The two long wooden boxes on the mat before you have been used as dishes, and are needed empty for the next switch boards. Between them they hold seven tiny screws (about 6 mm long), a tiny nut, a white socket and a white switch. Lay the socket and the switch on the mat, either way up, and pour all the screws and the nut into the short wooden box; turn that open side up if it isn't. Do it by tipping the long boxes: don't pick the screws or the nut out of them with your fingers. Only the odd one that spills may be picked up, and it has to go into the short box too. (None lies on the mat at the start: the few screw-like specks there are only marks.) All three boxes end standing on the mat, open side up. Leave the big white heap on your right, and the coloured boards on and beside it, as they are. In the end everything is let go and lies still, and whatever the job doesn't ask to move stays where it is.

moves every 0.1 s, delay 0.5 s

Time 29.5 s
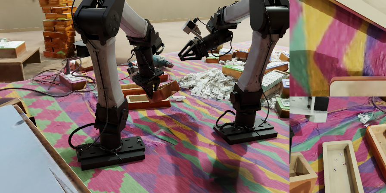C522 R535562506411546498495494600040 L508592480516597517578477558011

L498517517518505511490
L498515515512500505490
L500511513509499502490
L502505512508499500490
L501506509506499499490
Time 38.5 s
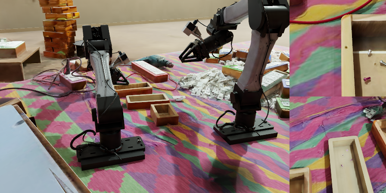C522 R536564504412547495494501600040 L479603550577558526529505404028

L505509496
L505509497
L505509497
L504509497
L504509497
L504509497
L504509497
L504508497
L504509497498501500516
L504509497498501500516
L504508497498501500513
hold
L495493502
L495492502
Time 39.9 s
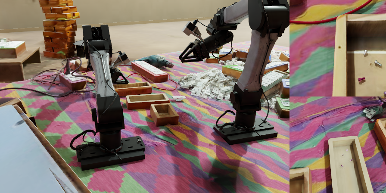C522 R536564505412547495494501600040 L479603550577558526529505404010

L494494504
L493495506
L495495505
L496495505
L496495504
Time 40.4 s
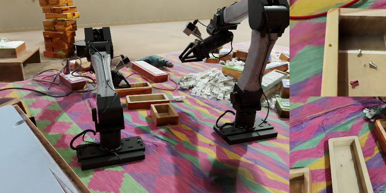C522 R536564505412547495494501600040 L482607548577559523527501404024

L496495504
L496495504
L497495503
L497495502
L497496500
L498497500
L498499499
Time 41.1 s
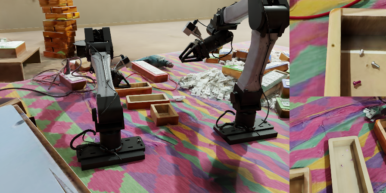C522 R536564505412547495494501600040 L482607549577559523527502404025

L498499499
hold
hold
hold
hold
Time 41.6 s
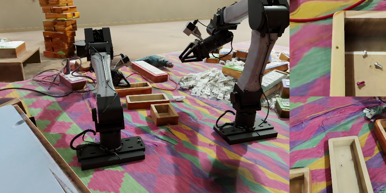C522 R536564505412547495494501600040 L481606550577559524527504404025

hold
L501499500500500500475
L501499500500500500475
L501500500500500500490
L501500500500500500490
L501500500500500500490
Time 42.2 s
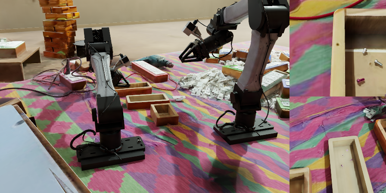C522 R536564505412547495494501600040 L481606549577559524527503404025

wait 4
L502492499498500500490
L504483498497500500490
L506470498497500500490
L506459498
L505452501
L504448503502499500490
L505454498501497501490
L506464490498496501490
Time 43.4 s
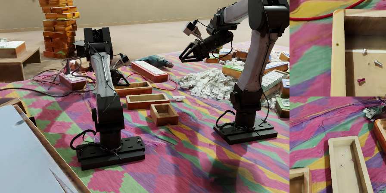C522 R536564505412547495494501600040 L481605549577559523527502404011

L509466474493493502490
L512468465491491502490
L514467453488489503490
L516466450487488504490
L517467443485487504490
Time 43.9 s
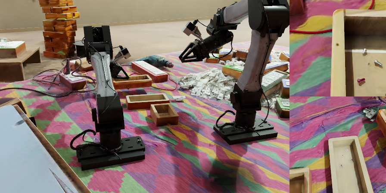C522 R536564505412547495494501600040 L480597550577560523528501404011

L517469438483486504490
L517473434481485504490
L517475432480485504490
L518478430478485504490
L518480427476484504490
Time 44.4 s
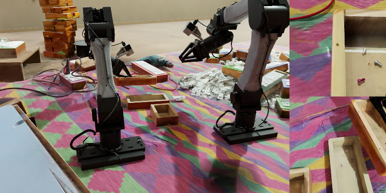C522 R536564505412547495494501600040 L485589528574566517540479411011

L519482422474484504490
L518483419473484503490
L518484418472484503490
L518486418471483503490
L519489422471483501490
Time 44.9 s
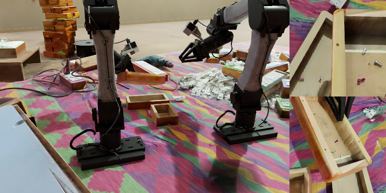C522 R536564505412547495494501600040 L491581503569572512553461425011

L519491426472483499490
L516499448472482494490
L514506467472481490490
L510509484476483489490
L508509491480487489490
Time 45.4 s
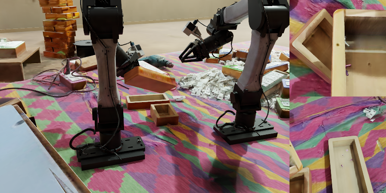C522 R536564505412547495494501600040 L499574471565576501567443453011

L505503497488491492490
L504499499494494494490
L504496500499496495490
L504496500500497496490
L504496500500497497490
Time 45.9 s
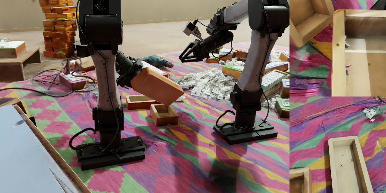C522 R536564505412547495494501600040 L504576455569572491570431484011

L503496500500498497490
L503496500501498497490
L502497500
L501498500
hold
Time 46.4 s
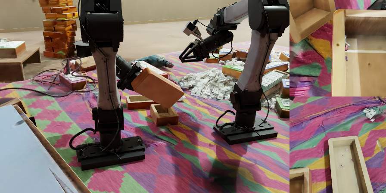C522 R536564505412547495494501600040 L504578454573568488568427496011

hold
hold
hold
L501502501494496498490
L503503502487490496490
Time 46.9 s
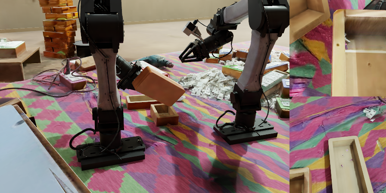C522 R536564505412547495494501600040 L505577454575566490566425497011

L506505503478484496490
L508506504472481497490
L510504506470480503490
L512501507469481508490
L514497508469483511490
L513493512471484514490
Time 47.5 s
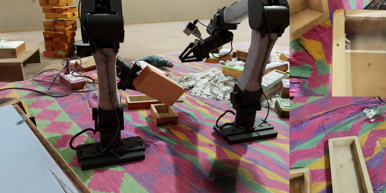C522 R536564505412547495494501600040 L506577454577564490564423505011

L512491518473485513490
L510492519473485512490
L508495520472484508490
L507496519472484506490
L506496518473484501490
